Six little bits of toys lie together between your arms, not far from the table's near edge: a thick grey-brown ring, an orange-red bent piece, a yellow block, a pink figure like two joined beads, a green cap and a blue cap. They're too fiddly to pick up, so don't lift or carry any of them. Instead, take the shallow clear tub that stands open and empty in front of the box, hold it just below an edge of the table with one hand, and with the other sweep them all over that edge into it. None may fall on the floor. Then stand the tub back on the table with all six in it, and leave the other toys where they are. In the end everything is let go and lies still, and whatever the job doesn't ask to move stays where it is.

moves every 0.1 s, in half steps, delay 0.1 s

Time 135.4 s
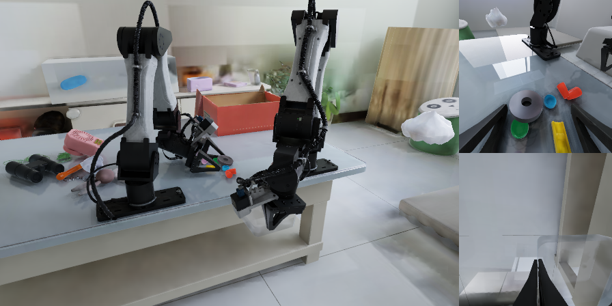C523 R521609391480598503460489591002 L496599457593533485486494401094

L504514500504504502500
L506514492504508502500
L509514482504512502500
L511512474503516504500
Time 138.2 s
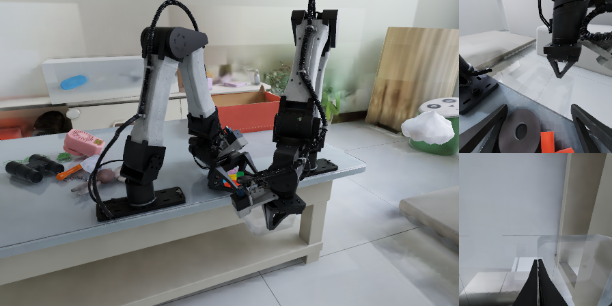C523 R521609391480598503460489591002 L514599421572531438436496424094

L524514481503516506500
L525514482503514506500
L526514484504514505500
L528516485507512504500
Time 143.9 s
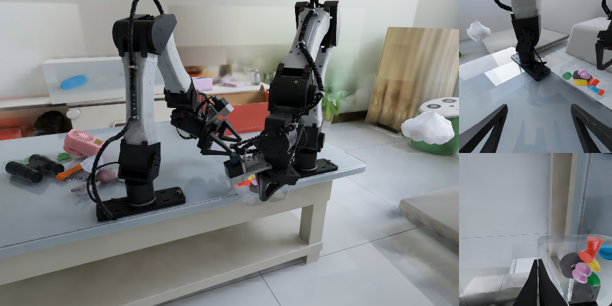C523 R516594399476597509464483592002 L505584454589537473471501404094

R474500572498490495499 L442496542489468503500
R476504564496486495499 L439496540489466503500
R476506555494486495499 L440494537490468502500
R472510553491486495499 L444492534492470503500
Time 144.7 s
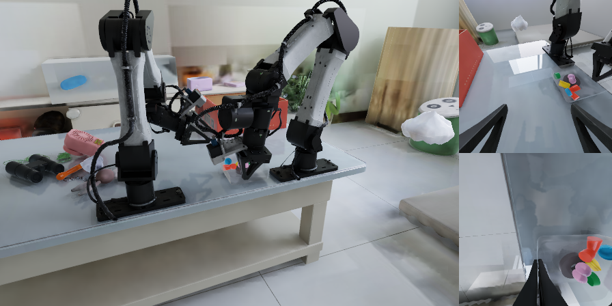C523 R508596425482598507468487594002 L486581469592538503503500400094

R480520503490486502499 L503504495494498499500
R482520495494490503499 L502504496494498499500
R493518487495490502527 L502504496494498499500
R498518487496492500527 L502502496494498499500
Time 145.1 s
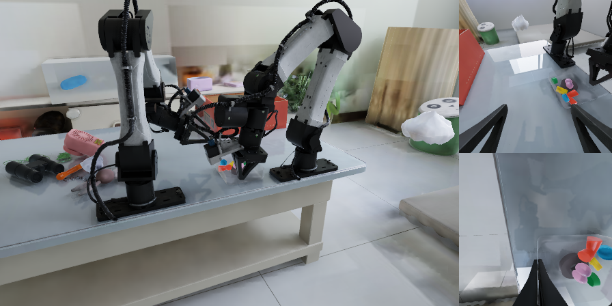C523 R505597428481598504464489592006 L485581469592538504504500400094

R501514489496492498518 L502502496
R493508487496494500500 L502504496
R493506487496494500500 L502502496
R493506487496494500500 L502502496
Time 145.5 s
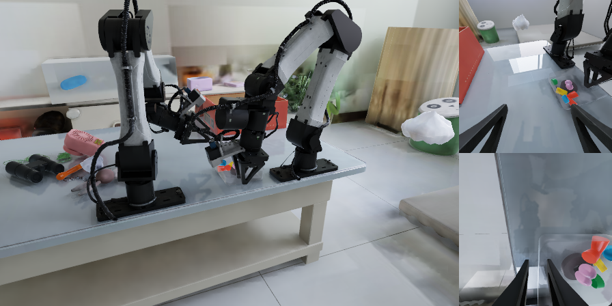C523 R506599428481598504462489592028 L485581469592538504505498400094

R496498491
R499490493
R505470496
R506450497
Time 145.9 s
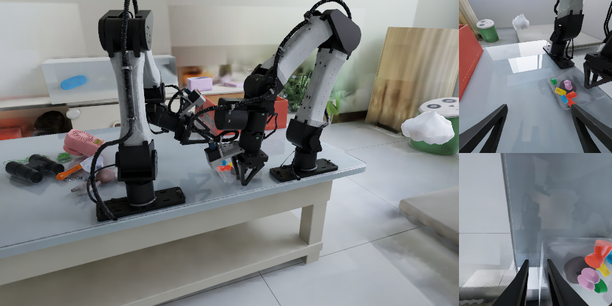C523 R506599427482598502460491591028 L485582468592538503505496400094

R507432495
R509424496
R514434498
R521448502
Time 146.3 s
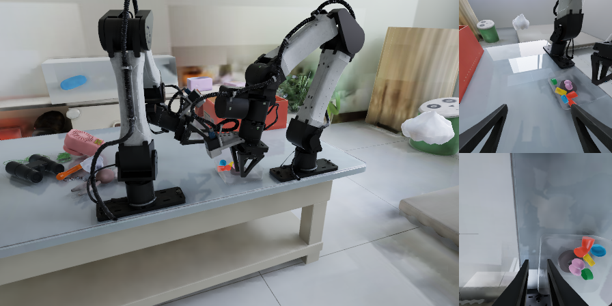C523 R505592426479598500460491591028 L485582469592538504505497400094

R521456504503502495500
R517460502
R512460502
R511462501
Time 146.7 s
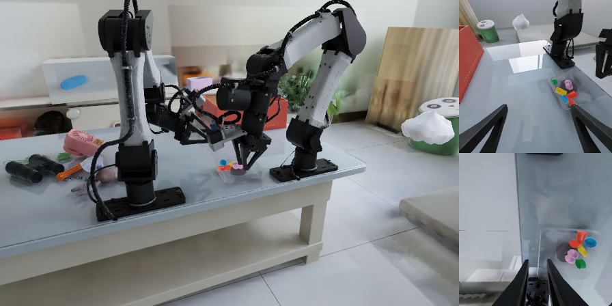C523 R507587426481598501459491591028 L485582469592538504505497400094

R511462501
R510460498
R508464497
R507470499
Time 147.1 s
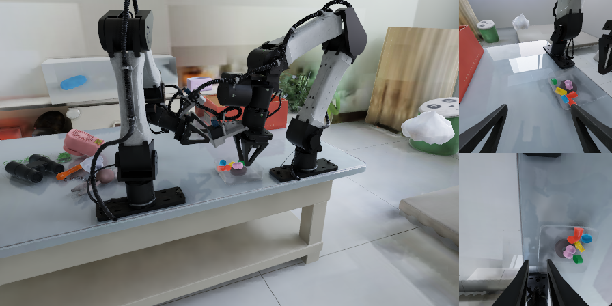C523 R508584426481598501459491591028 L485582469592538504505497400094

R506476501
R506478501
R504478500
R503478499
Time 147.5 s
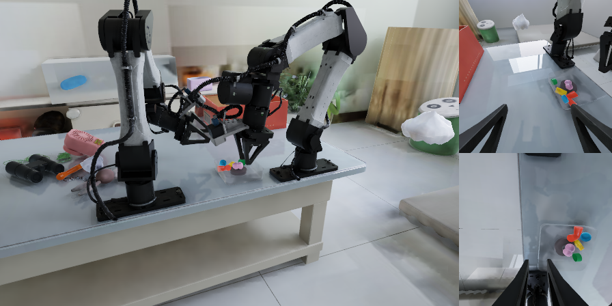C523 R508583426482598501459491591028 L485582469592538504505497400094

R503482499
R503490499
R504496502
hold
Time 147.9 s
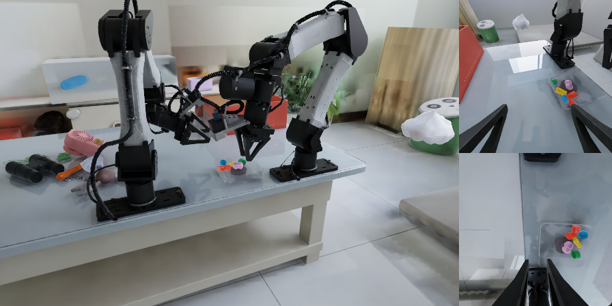C523 R508581426481598500460492591028 L485582469592538504505497400094

hold
hold
hold
hold
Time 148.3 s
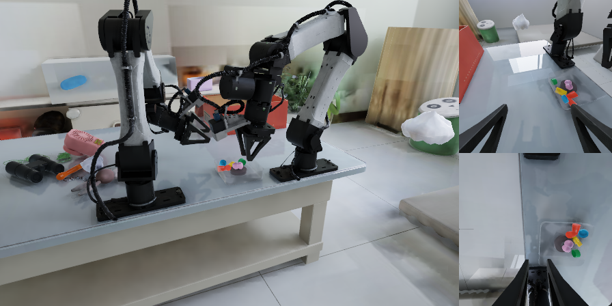C523 R509581426482598501460492591028 L485582469592538504505497400094

hold
hold
hold
hold
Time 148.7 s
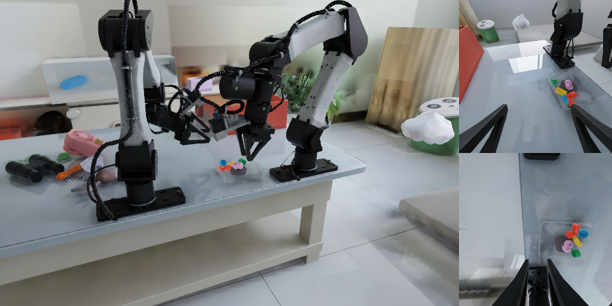C523 R509581426482598501460492591028 L485582469592538504505497400094

hold
hold
hold
hold
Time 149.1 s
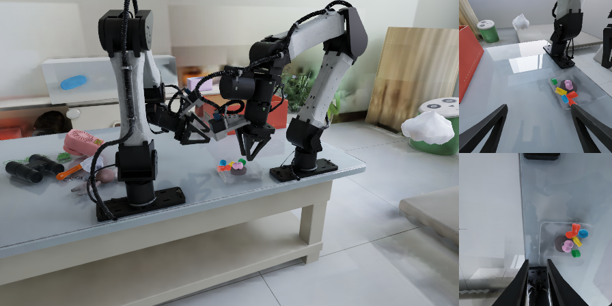C523 R509581426482598501460492591028 L485582469592538504505497400094

hold
hold
